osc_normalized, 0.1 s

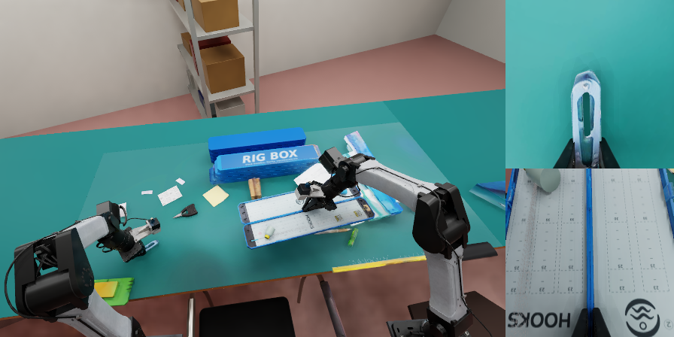R 372 -110 112, -14 63 -76, 98 19 -2, 6. L 298 476 15, 13 -13 -98, -79 -61 -2, 20. Camera -66 78 848, 65 -1 -76, -5 -100 -3

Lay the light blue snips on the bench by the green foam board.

[0.000, 0.000, 0.000, 0.000, 0.000, 0.000, 1.00, 0.003, 0.003, 0.001, -0.003, -0.005, 0.001, 1.00]
